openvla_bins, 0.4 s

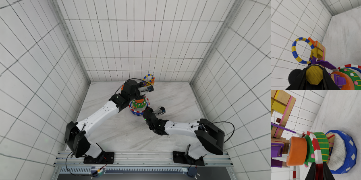R 96 142 850, -9 -48 87, 40 79 47, 11. L 59 -14 744, 58 -32 75, 35 93 13, 22. Camera 893, 0 -65 -76

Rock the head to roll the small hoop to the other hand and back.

129 128 127 129 129 129 27 128 128 128 128 128 128 0
